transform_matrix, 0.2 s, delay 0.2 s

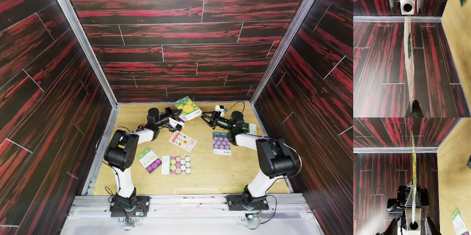R 413 -101 236, 49 87 0, 0 0 -100, 34. L 455 31 228, 52 -85 -1, -1 1 -100, 3. Camera -126 50 892, 63 1 -78, -1 -100 -2
right matrix: 0.871 0.001 0.491 0.413 -0.491 -0.002 0.871 -0.101 0.002 -1.000 -0.002 0.236; gripper: 0.034
left matrix: -0.853 -0.011 0.522 0.455 -0.522 0.006 -0.853 0.031 0.007 -1.000 -0.011 0.228; gripper: 0.003

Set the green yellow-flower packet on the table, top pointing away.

right matrix: 0.867 -0.021 0.498 0.412 -0.499 -0.003 0.867 -0.100 -0.017 -1.000 -0.013 0.227; gripper: 0.036
left matrix: -0.853 -0.006 0.522 0.455 -0.522 0.004 -0.853 0.030 0.003 -1.000 -0.006 0.230; gripper: 0.000
